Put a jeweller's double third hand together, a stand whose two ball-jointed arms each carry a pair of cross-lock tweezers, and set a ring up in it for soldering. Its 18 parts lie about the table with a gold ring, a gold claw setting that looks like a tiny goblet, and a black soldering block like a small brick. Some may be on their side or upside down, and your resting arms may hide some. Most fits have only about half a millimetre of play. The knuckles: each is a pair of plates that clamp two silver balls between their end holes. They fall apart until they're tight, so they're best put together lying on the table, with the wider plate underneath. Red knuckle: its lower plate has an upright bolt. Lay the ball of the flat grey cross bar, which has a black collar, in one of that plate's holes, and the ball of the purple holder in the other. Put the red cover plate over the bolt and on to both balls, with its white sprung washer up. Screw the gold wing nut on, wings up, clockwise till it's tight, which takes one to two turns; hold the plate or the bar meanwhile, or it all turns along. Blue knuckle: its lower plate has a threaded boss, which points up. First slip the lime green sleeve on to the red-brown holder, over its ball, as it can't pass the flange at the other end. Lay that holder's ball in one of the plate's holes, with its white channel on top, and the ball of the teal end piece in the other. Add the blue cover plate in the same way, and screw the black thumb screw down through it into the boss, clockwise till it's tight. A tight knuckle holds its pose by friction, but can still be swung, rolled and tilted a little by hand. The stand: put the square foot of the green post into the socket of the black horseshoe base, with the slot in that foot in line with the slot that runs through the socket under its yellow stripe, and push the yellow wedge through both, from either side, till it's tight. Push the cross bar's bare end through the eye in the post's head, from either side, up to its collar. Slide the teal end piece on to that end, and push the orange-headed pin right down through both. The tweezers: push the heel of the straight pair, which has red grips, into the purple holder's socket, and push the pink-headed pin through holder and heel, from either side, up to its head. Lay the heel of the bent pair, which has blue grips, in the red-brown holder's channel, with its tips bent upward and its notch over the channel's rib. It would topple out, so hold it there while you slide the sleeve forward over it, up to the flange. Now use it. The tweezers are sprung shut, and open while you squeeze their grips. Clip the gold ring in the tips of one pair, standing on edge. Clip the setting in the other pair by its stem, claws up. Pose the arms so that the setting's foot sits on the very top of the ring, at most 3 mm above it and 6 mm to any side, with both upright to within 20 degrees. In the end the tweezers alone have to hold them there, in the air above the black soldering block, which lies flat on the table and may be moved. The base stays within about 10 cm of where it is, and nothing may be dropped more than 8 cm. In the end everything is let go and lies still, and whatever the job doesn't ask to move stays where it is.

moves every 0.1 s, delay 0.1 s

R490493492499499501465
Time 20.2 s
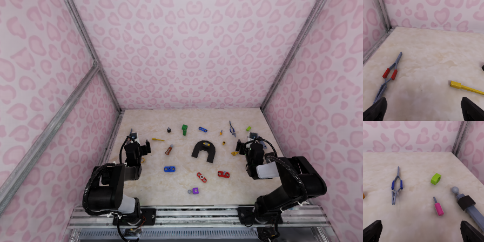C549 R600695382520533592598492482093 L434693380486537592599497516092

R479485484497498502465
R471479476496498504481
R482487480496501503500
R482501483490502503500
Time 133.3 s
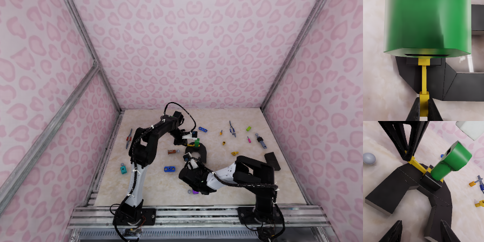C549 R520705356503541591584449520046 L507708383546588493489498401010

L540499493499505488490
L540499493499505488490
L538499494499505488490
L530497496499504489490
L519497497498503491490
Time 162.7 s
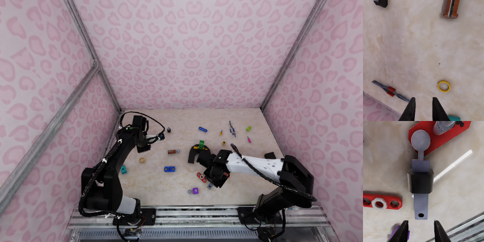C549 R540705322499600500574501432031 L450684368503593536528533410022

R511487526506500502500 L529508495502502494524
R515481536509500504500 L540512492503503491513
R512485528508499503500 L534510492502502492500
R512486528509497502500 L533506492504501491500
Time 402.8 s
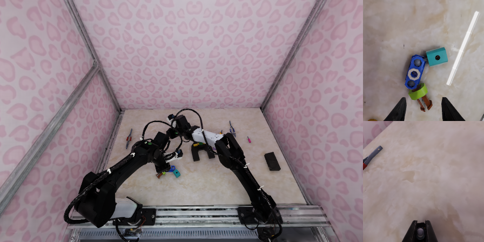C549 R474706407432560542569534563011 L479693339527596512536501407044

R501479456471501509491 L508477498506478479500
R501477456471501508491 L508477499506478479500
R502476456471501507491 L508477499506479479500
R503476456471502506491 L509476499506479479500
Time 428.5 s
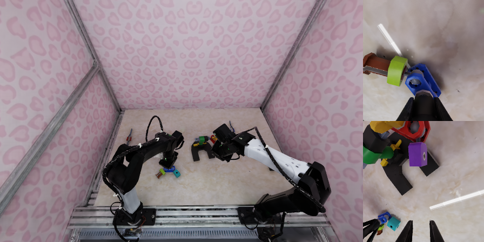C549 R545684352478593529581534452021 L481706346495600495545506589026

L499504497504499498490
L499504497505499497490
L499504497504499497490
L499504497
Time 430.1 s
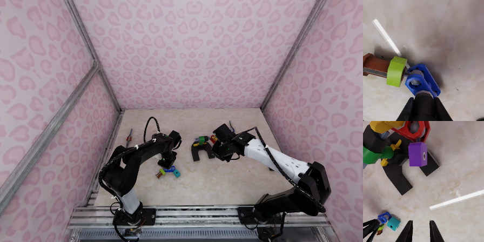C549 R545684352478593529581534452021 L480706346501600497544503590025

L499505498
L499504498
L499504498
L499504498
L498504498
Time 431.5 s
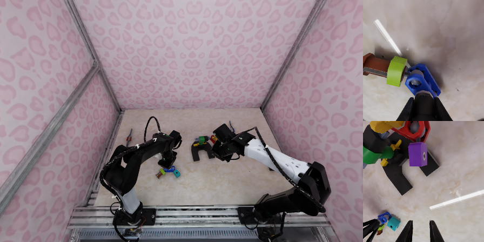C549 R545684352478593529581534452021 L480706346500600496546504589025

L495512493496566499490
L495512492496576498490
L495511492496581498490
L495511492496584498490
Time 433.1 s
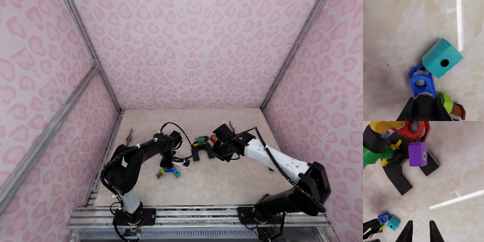C549 R545684352478593529581534452021 L481707345501600495471495404025

L495507497499563499490
L496504500500540499490
L497504500500521500517
L497504500500512500517
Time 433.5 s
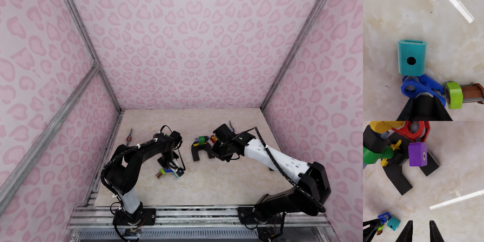C549 R545684352478593529581534452021 L481707345501600494424497435026

L497504500500506500515
L498500500501504499500
L499499499501503499500
hold
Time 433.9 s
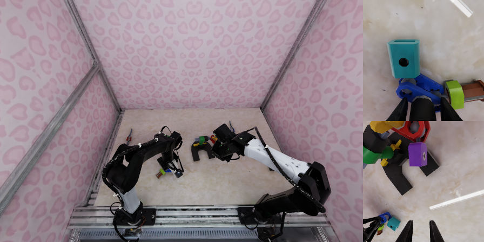C549 R545684352478593529581534452021 L480709345498600494420495440041

L499496499
L499493500
L499493499500478500500
L499493499500455501500
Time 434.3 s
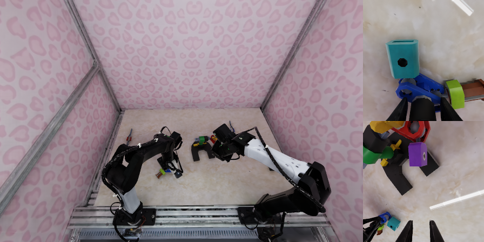C549 R545684352478593529581534452021 L480709345499600495419496441041

L500493499500435502500
L500493499500425502500
L500493499500420502500
L500494500500417502500
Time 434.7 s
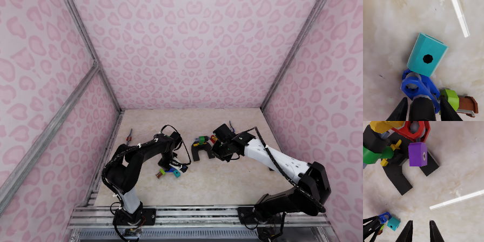C549 R545684352478593529581534452021 L480709345498600495460495408041

L501494500501416503500
L501493500501415503500
L501493500501415502500
L501494501501414502500
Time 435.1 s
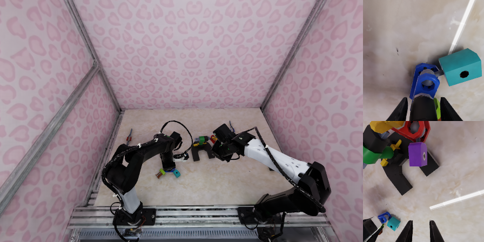C549 R545684352478593529581534452021 L480708345498600494535495407041

L501494501501414502500
L501493501501414502500
L501493501501415502500
L502493503502415503500
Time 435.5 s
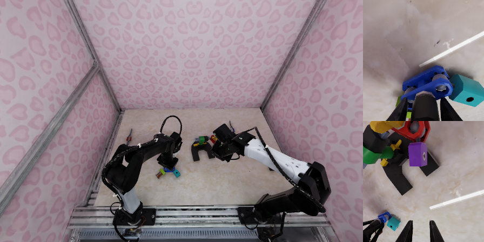C549 R545684352478593529581534452021 L480708344498600493591499459041

L503494505503414503500
L503494508505414504500
L502494511506414505500
L501494512506414505500
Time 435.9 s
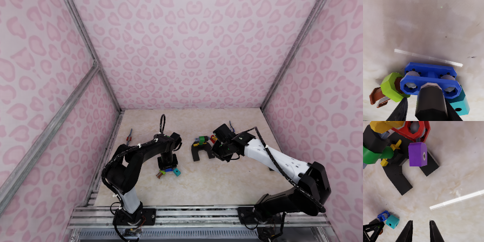C549 R545684352478593529581534452021 L480708342499599489594505534041

L500495513506414506500
L499495512506413506500
L498495511505436505500
L496495508504458504500
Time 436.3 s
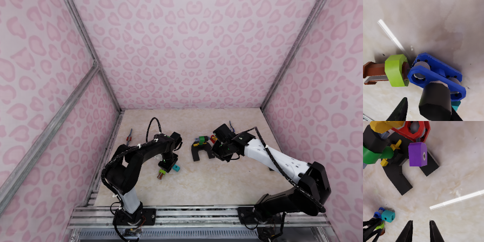C549 R545684352478593529581534452021 L481708343502600491544507589041

L495495506503477504500
L494495505502486503500
L494495504502491503500
L494495504502493503500
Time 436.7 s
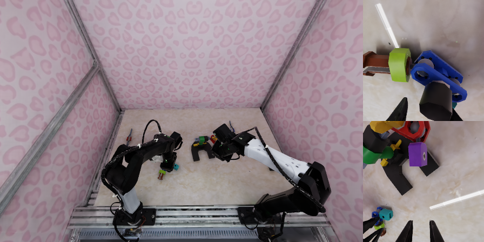C549 R545684352478593529581534452021 L482708344502600493522507597041

L494495503502495503500
L495495503502497502500
L496495502
L498496501
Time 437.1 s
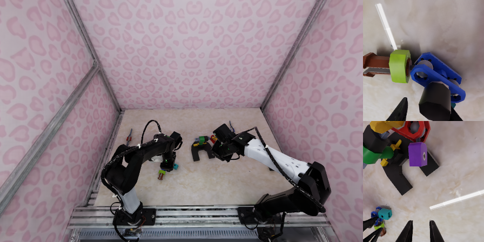C549 R545684352478593529581534452021 L480708345500600495517505598041

L501496499
L503497499
L503498500
L503498500
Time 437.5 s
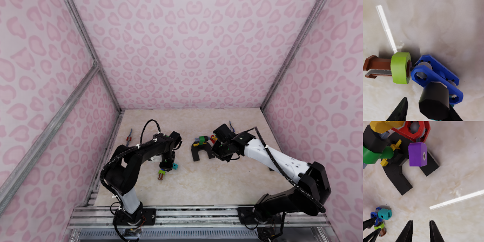C549 R545684352478593529581534452021 L479707345499600495516505599041

L503499500
L503500500
L503500500
L503500500
L503500500
L503500500
L502500500
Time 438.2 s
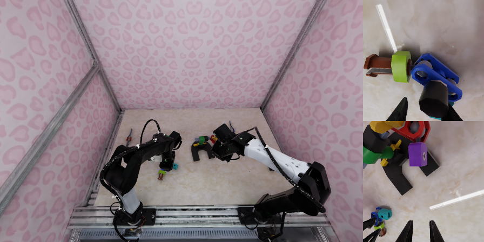C549 R545684352478593529581534452021 L480707345499600495516505599041

hold
hold
hold
L498499505500500500513
L495499509500500500513
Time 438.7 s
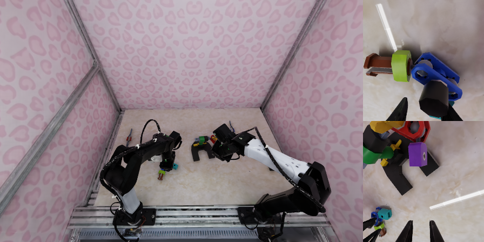C549 R545684352478593529581534452021 L480707345500600495516505599044

L494498510500500500507
L491501508
L490503504
L489504502497500502500
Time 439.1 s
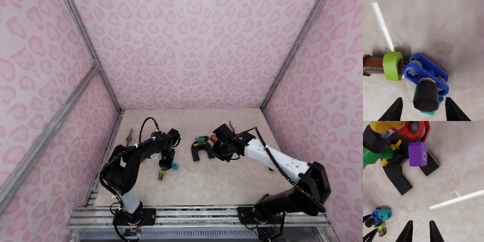C549 R545684352478593529581534452021 L479705348501600497516503599053

L489504502497500502500
L490504502497500502500
L492505501497501502500
L495505500497501502500
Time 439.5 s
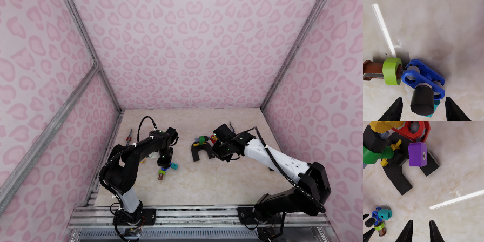C549 R545684352478593529581534452021 L477705349501600497516503599053

L496506498497500502500
L496506498497500502500
L496507498497500502500
L496507498497500502500
L496506498497499502500
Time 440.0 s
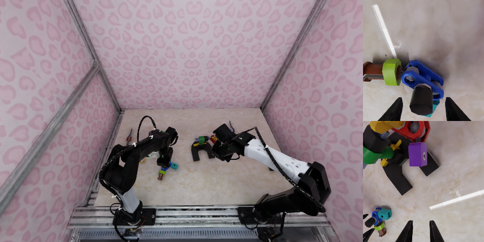C549 R545684352478593529581534452021 L477705350501600496517503599053

L497505499
L498502499
hold
hold
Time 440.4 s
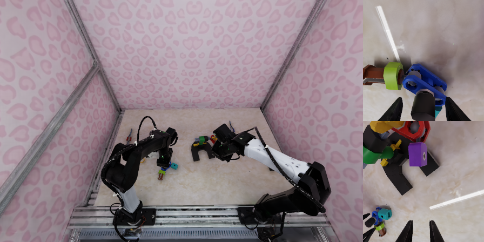C549 R545684352478593529581534452021 L476706349500600494516506598053

hold
L500502502504500500488
L501504502508500500488
L501504502507500500493
L501501502506500499500
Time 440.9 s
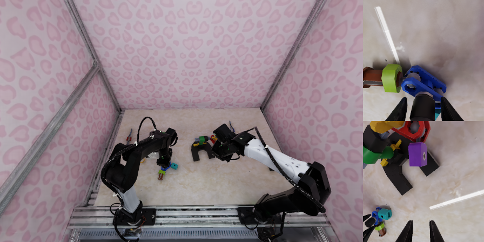C549 R545684352478593529581534452021 L475707349499600495516505599042

L503497504506500498460
L503497503505500499460
L502497501504500499475
L502497501504500499475
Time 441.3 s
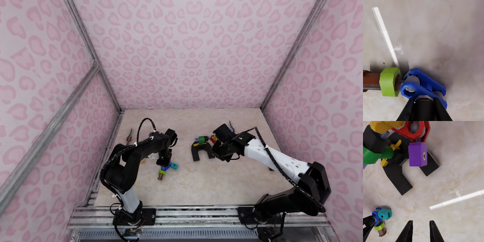C549 R545684352478593529581534452021 L475708349499600497516503599025

L502497501503500499475
L501500499501500500490
L500504497
L498507495498500501490
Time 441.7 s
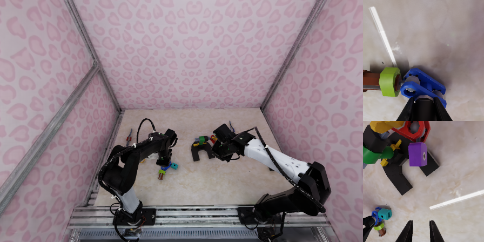C549 R545684352478593529581534452021 L475707350500600500516500599025

L499506495
L499505496497522501490
L499505496497545501490
L499504496497564501490
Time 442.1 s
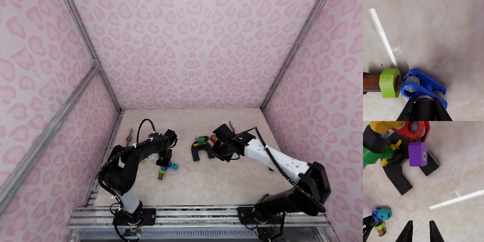C549 R545684352478593529581534452021 L475708350500600500524500597025

L499504496497575501490
L499505495497580501490
L499505495497583501490
L499505495497584501490
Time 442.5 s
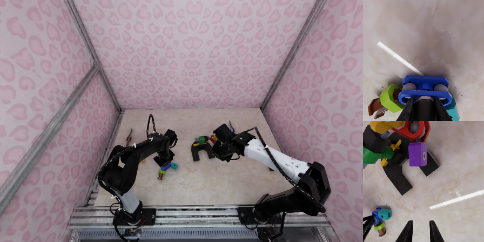C549 R545684352478593529581534452021 L475708350500600500579500562025

L499504495497584501490
L499505495497585501490
L499505495497585501490
L499505496497585501490
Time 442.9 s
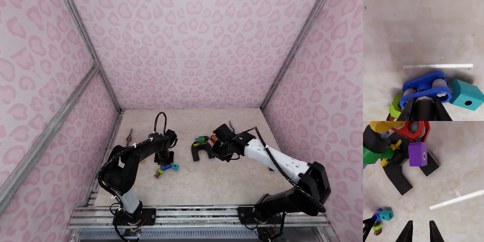C549 R545684352478593529581534452021 L475708350500600500599500489025

L499505496497585501490
L499504496497585501490
L500504496497585501490
L500504497497585501490
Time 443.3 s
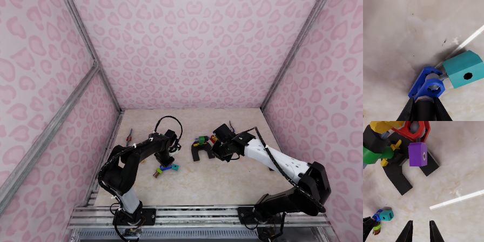C549 R545684352478593529581534452021 L475708349499600499563500422025

L500504499498585500490
L501504500498585499490
L501504500498585499490
L503501502500563499490
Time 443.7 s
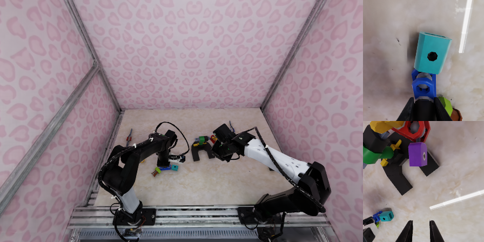C549 R545684352478593529581534452021 L475708349498600499489499401025

L505497505501540498490
L505497504501521497490
L505497504501512497490
L505497503501507497490
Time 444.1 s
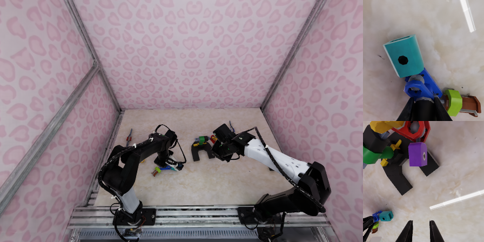C549 R545684352478593529581534452021 L475708349497600500451499413025

L505497503501505497490
L505497503500503497490
L504497503500503497490
L504497502500502497490
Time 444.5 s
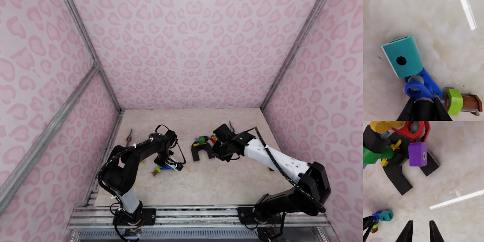C549 R545684352478593529581534452021 L475708349497600500448499415025

L505497502
L505497502
L504498502
L503498502
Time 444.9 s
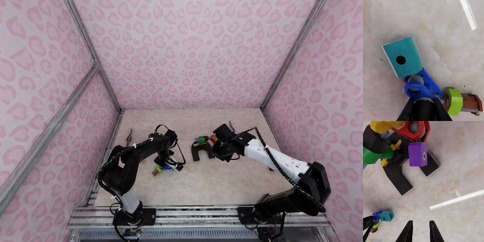C549 R545684352478593529581534452021 L475708349499600500446500416025

hold
hold
hold
hold
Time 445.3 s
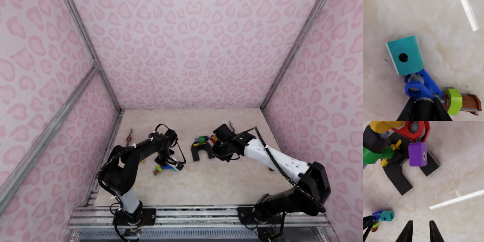C549 R545684352478593529581534452021 L476707350500600501446501416025

hold
L499503499
L499504499
L499504499
L499504499
L499504499500500501530
L499504498500500501530
L498504498499500501525
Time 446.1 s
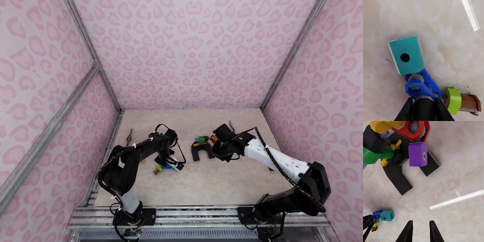C549 R545684352478593529581534452021 L476707350501600501446502416041

L497504497
L497504497
L498504496
L498504497
